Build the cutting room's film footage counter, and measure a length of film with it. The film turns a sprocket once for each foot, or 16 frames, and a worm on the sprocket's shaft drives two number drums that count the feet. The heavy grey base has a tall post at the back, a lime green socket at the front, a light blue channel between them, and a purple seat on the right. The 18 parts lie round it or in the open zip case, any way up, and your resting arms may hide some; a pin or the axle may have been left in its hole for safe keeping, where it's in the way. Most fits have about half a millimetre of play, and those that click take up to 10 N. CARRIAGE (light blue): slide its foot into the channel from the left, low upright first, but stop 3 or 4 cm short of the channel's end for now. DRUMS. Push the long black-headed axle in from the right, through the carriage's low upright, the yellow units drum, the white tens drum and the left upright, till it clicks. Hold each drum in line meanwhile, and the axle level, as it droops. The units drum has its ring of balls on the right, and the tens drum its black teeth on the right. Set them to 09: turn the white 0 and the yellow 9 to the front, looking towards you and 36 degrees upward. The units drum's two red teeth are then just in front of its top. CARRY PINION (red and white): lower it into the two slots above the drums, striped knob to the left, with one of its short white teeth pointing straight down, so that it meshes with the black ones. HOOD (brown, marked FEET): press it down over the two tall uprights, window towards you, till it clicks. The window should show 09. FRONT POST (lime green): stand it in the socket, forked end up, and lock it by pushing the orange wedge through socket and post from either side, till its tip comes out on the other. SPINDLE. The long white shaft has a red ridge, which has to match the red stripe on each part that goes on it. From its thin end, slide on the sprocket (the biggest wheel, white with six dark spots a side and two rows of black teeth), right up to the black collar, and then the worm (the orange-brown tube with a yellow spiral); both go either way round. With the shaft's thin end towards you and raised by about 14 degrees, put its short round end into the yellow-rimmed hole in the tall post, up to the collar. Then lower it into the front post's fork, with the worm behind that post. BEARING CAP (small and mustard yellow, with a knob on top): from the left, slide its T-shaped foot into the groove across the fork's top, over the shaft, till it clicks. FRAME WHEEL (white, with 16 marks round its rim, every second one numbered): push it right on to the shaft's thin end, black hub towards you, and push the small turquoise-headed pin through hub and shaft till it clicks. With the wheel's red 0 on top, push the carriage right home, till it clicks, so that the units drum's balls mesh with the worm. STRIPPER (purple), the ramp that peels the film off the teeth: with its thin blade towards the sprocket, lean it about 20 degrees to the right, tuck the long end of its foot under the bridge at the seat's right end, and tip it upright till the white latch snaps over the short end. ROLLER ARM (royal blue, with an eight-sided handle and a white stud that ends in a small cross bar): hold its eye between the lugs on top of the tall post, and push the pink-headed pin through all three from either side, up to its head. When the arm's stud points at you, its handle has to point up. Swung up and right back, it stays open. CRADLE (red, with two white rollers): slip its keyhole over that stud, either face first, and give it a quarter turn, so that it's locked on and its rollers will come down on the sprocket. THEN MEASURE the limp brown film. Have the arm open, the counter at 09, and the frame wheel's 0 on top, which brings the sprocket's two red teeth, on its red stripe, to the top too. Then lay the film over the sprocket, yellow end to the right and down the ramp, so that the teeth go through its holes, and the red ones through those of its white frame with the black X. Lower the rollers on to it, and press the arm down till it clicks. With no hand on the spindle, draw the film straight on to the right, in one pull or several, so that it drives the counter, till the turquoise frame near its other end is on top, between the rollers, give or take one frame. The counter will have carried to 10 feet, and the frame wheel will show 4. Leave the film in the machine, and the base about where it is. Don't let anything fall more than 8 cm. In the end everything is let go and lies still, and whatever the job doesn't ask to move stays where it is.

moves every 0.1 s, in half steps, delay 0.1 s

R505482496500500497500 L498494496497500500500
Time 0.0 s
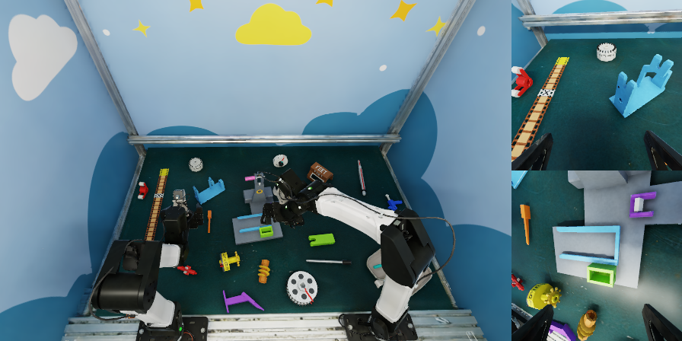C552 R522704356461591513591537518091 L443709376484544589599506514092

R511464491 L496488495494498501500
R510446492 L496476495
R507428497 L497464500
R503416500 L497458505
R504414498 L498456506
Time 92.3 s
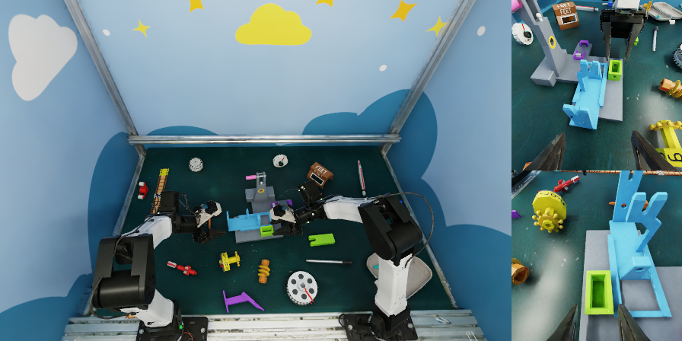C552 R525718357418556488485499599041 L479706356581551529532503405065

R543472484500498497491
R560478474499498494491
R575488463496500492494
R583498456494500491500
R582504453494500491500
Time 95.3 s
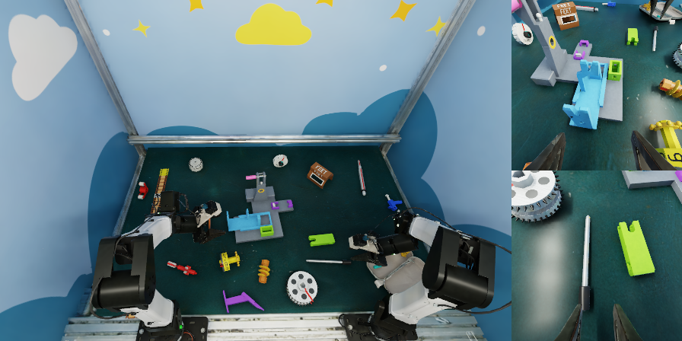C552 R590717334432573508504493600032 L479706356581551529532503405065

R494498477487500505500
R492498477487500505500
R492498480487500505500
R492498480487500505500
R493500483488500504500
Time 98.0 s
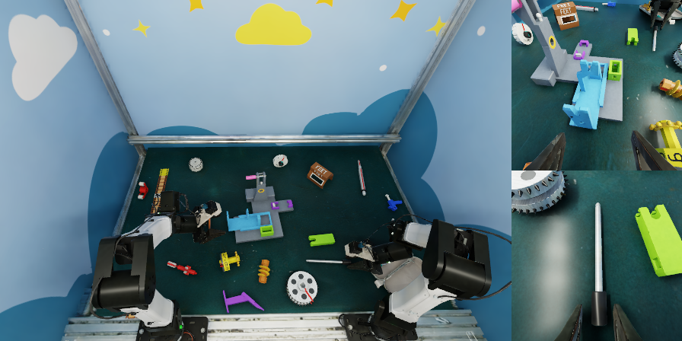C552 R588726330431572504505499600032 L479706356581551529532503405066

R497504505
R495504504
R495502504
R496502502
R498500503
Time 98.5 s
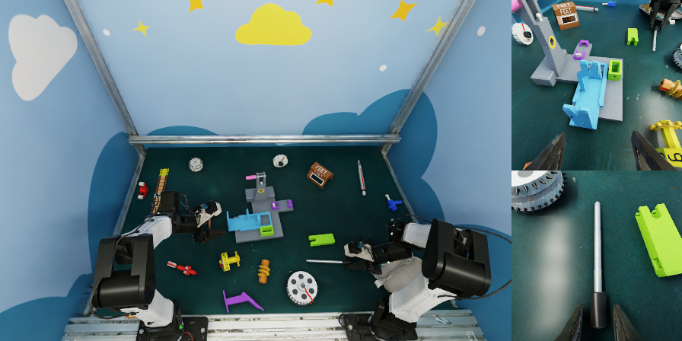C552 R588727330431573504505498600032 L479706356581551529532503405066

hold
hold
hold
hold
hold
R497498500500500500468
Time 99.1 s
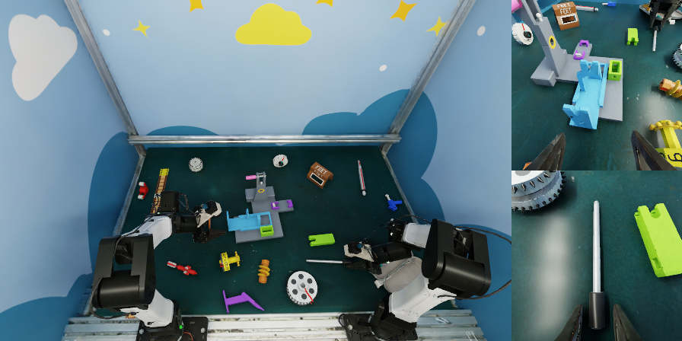C552 R588727330431573505505498600032 L479706356581551529532503405066

R497498500500500500468
R500500500500500500486
R500500500500500500486
R500500500500500500486
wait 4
R499484494496500502490 L497502493497498508513
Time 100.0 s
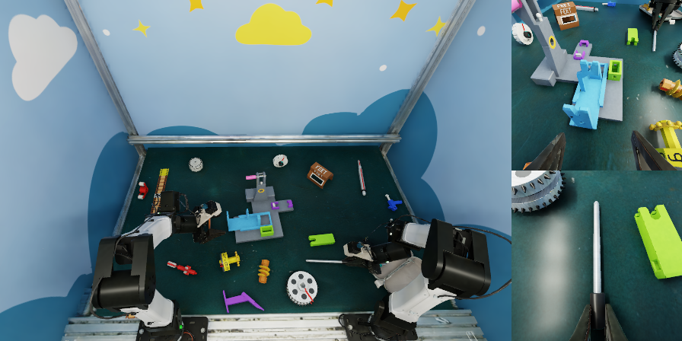C552 R588727330431573505505498600014 L479706356581551529532503405066

R496468488493500503490 L496504485493496517513
R496456488493500503490 L494498481494494523507
R499446494 L496490478496494527500
R500444503499502502490 L496488475498494528500
R499444504496504502490 L496494470498494528500
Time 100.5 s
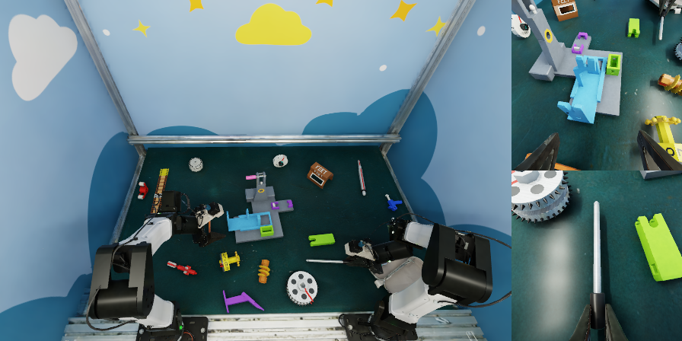C552 R587721329431572503505500600014 L479705353574560530533506406078

R490444527499504502490 L494500467496494529500
R481444551502502501490 L493504465495492528500
R480452552 L491510467494492523500
R470464560500498503490 L490514469494492523500
R462478564498496503490 L491514467494492523500
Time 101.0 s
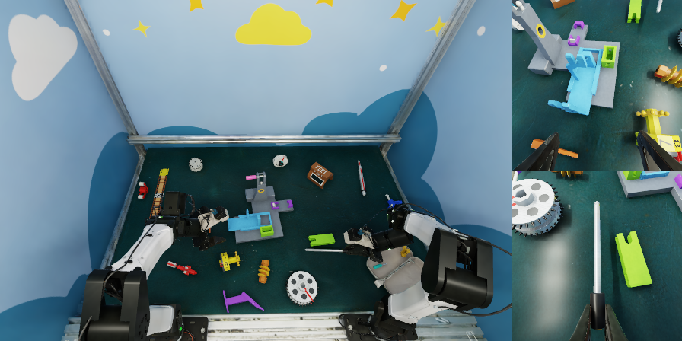C552 R585713337432573504504497600014 L479703348564570532534512407078

R455484571498494503490 L494510467496494524500
R452490579498496503490 L493508465497492522500
R453492584500496503490 L493508465497492522500
R453494584502496504490 L491512467497492522500
R451498583503496502490 L491512467497492522500
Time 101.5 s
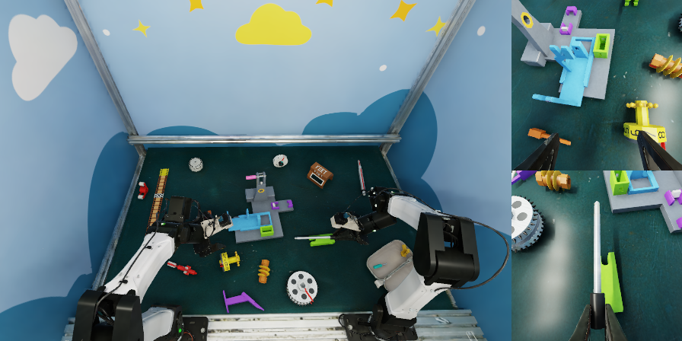C552 R575713350431573496496501600014 L480703343555577533532517407078

R448500584503496502490 L490512469497492522500
R448500581 L489512470497492522500
R445502581504496505490 L490512473497492522500
R442502579504496505490 L488514472498490520500
R440502578505496503490 L488514472498490520500
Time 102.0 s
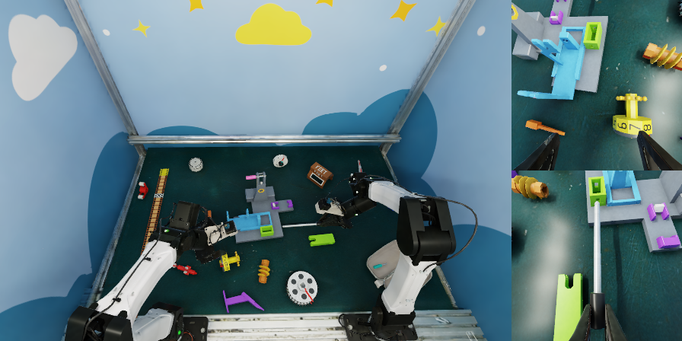C552 R565715364431572492491502600014 L480703338546582534531521407078

R432502569507496505490 L487514469499490522500
R429500560507496505490 L486514471500490524500
R444498548507498505490 L486514478499490522500
R450494529505498503490 L485514477499488522500
R455492512505498503490 L483514476501486523500
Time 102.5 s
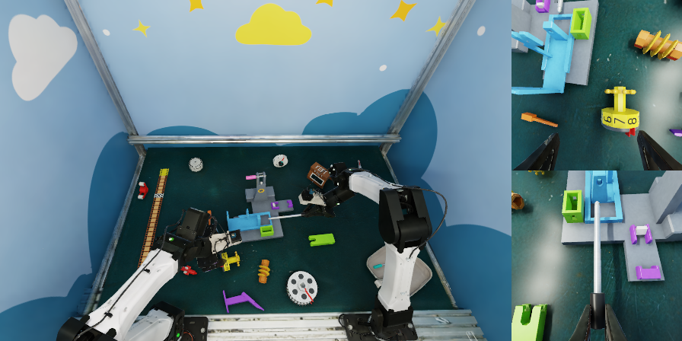C552 R553717372432572490487502599014 L480705333536587534529524408078

R464490509505498503490 L485512480501488520500
R476490513507498505490 L484514481502488521500
R488490516507500505490 L482516480503486524500
R495490518507502505490 L489518478504490525500
R495490518507502505490 L489516480504492522500
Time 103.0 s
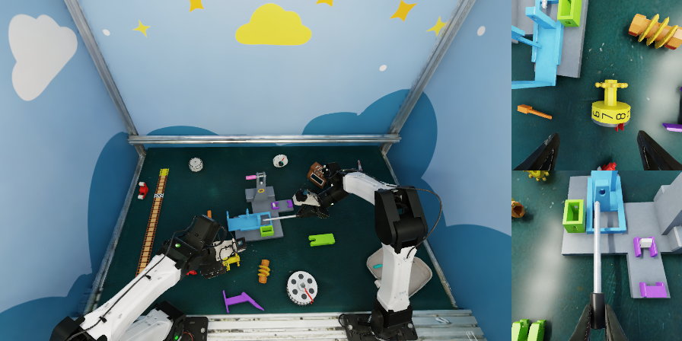C552 R550717371432572488485502599014 L481707327525590535527529408078

R496490519507502505490 L486516488503492520500
R496492517507500505490 L486514492504492515500
R495492514 L487516494502494514500
R497496508 L490518493501494513500
L493520493501496513500
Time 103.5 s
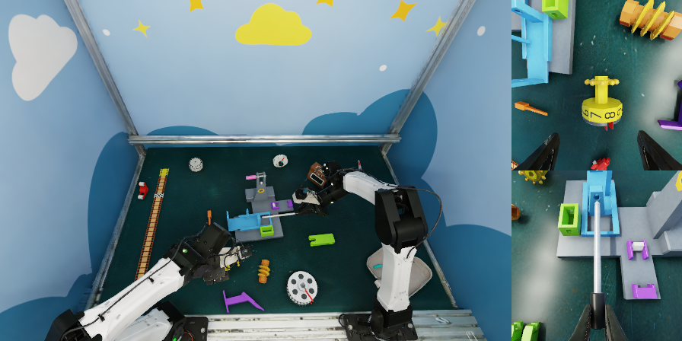C552 R549716373430571491486499599014 L482708325518591536524531408078

L492516494499496512500
L490512498501496508500
L489506502503494507500
L492504501504496505500
L492504501502496504500
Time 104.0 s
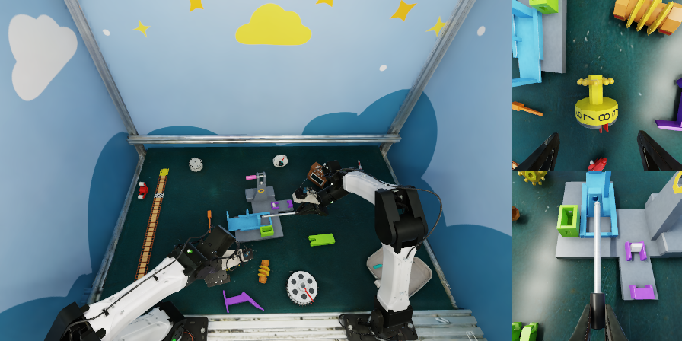C552 R549716373430571491486499599014 L482710324515592535523531408078

L492504501
L492502501
L494502501
hold
hold
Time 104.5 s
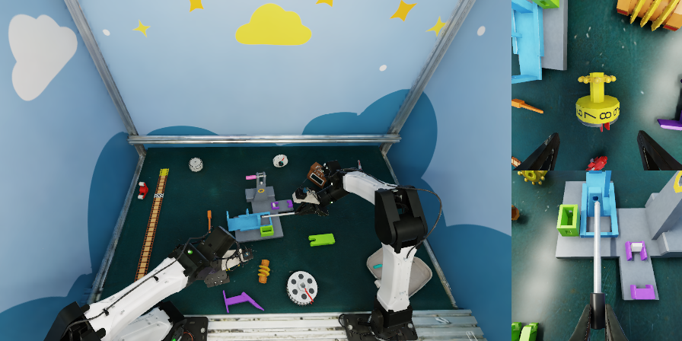C552 R549716373430571491486499599014 L481711324513592536524532408078

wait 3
R495500497
R491498496
R491498496
R494498498
R495498497
R495498497
R495498497
R495498497
R495498497
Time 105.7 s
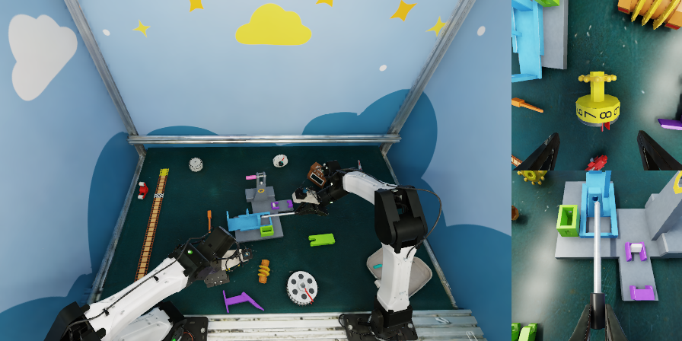C552 R548716373430571491486499599014 L481711324513592536524532409078

hold
hold
hold
hold
R498498496
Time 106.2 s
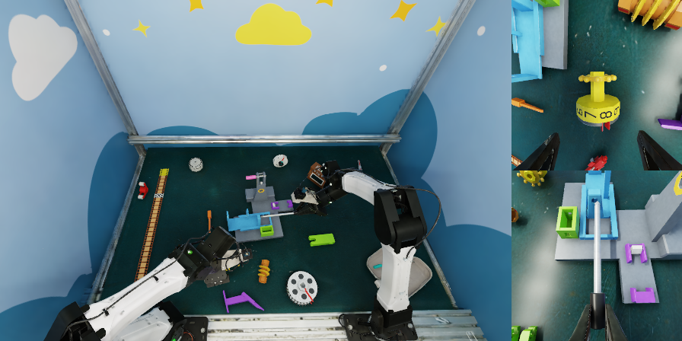C552 R548716373430571491486499599014 L481711324513592536524533409078

R494496498
R490496498
R487494501
R486494500502498501490
R484494498
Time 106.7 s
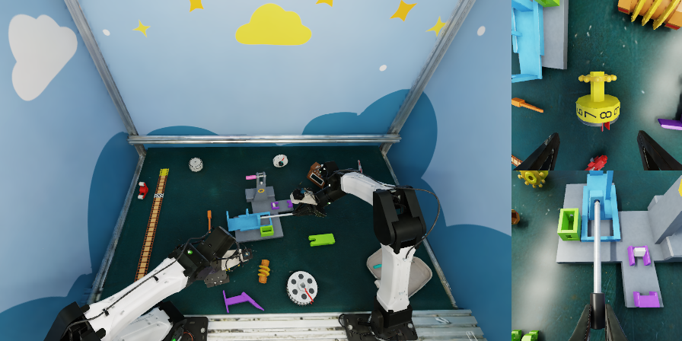C552 R546717372430571490486500599014 L481711324513592536524532409078

R487496498
R490496500
R497496500
hold
hold
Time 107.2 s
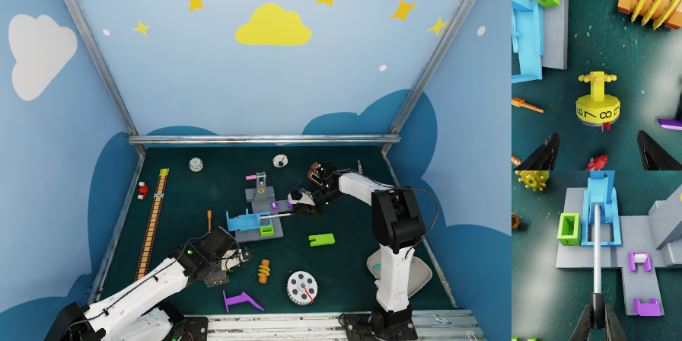C552 R544716372430570490485500599014 L481711324513592536524532409078

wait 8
L508512513505500496500
L514520525507500493500
L516520526507500493500
L516522526506500495500
L513520524505500496500
L508524520
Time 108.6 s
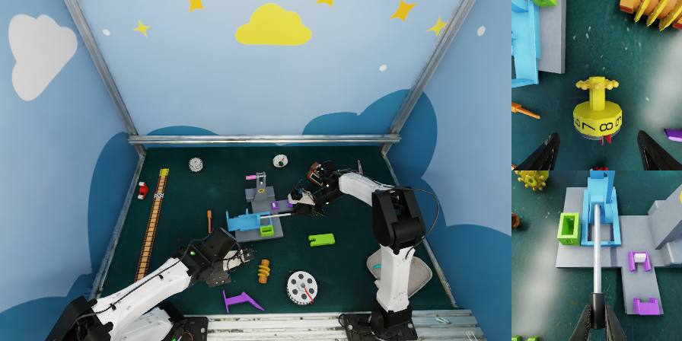C552 R544716372430571490485500599014 L482715326514592537524533409078

L506522519
L505512518
L504510515502498497500
L502512514501498498500
L500518510497498500500
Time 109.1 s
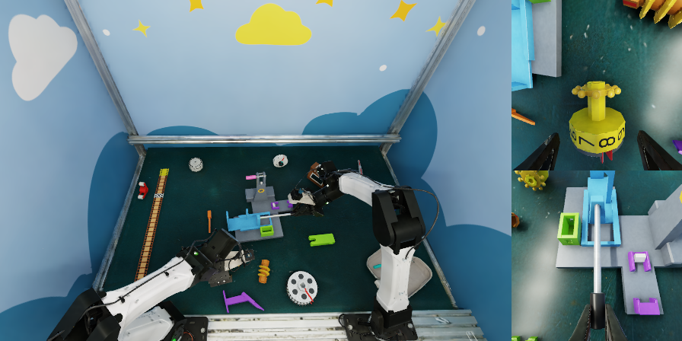C552 R545716372430571490485500599014 L482718327514592538524534409078

L497520508
L499514509
L501508508
L503504510
L501504508
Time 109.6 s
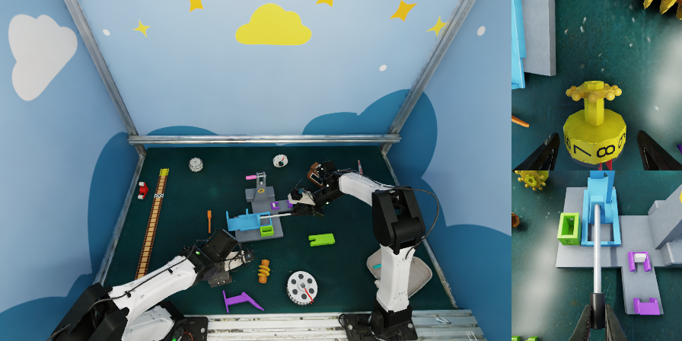C552 R545716372430571490485500599014 L482720327513592536524533409078

L503504507
L501504506
L501502506
L502502504
hold
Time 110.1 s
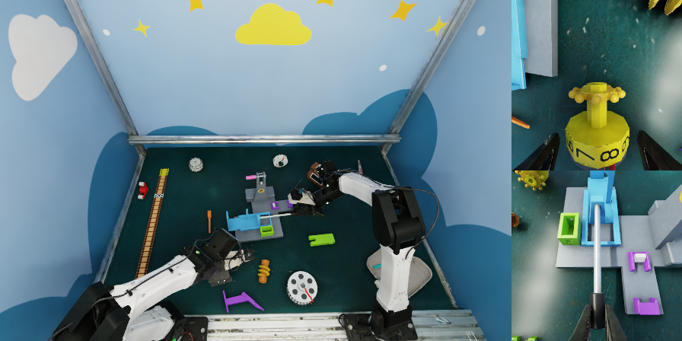C552 R545716372430571490485500599014 L482721328513592537525533409078

hold
hold
L500500500500500500460
L498500499499500502460
L498500499499500502460
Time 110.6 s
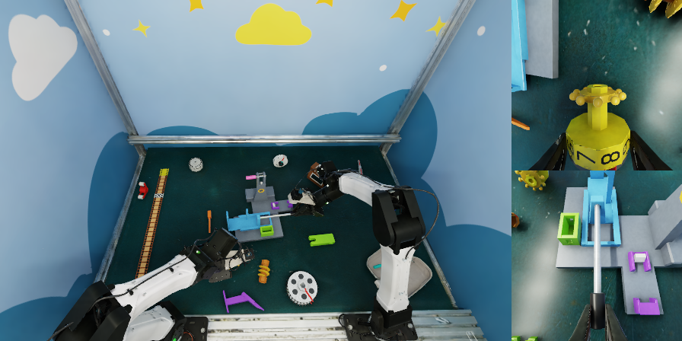C552 R545716372430571490485500599014 L482721328514592537524533409058

L498498499500500500460
L498500499500500500460
L498500499499500502460
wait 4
L495488494498500503490
L490476486494500505490
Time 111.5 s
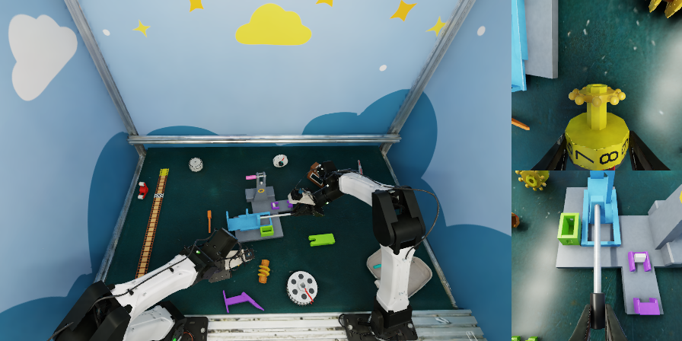C552 R545716372430571490485500599014 L482721328513592536524533409058

L493462483492502504490
L502450484493506500490
L518440495490510493490
L529438504484512488490
L542442524479512488490
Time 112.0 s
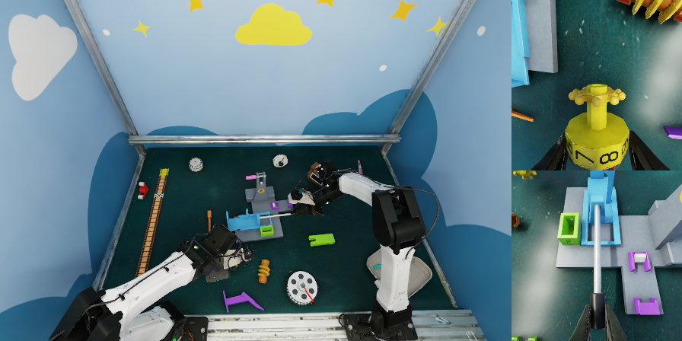C552 R545716372430571490485500599014 L482713326514595530521526406058

L552450537475512490490
L559456544474514489490
L544468528482512490490
L540474533486510488490
L542480542488510489490
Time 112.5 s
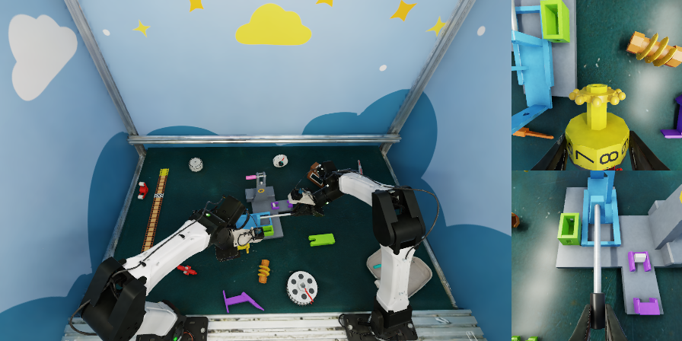C552 R545716372430571490485500599014 L491706335519597516518513402058

L551480563488508489490
L546480557494508488490
L531496546495506489490
L520508538494506491490
L514516539493504493490
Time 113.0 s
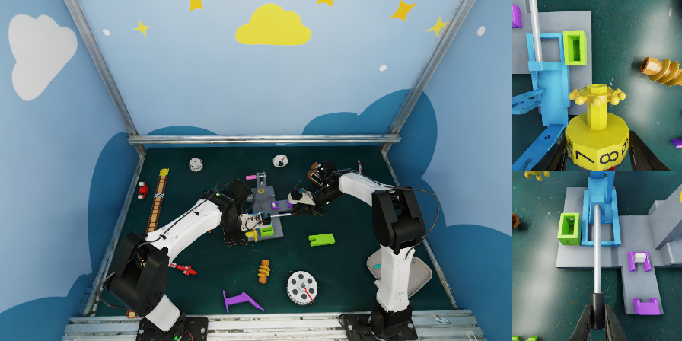C552 R545716372430571490485500599014 L497706346523597510515506401058

L515512538496504492490
L515502530500504493490
L515500523503502492490
L514502522502502494490
L511506520502500494490
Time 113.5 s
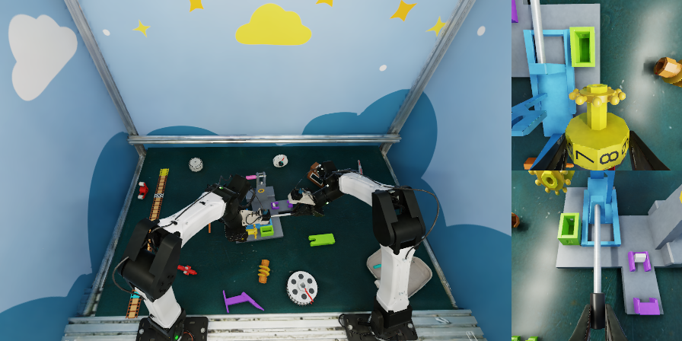C552 R545716372430571490485500599014 L497710349522597506515503401058

L509508521
L508506520502500494490
L509506519
L508504516
L510500514502502494490
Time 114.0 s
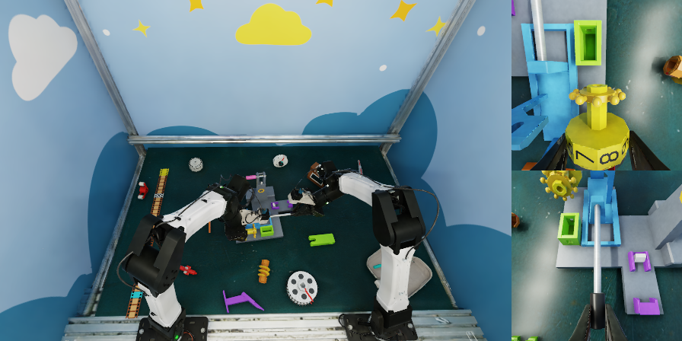C552 R545716372430571490485500599014 L496713351522597505516502401058

L512496511502502494490
L512494511502502494490
L513494509502500494490
L513492509502500494490
L511492508
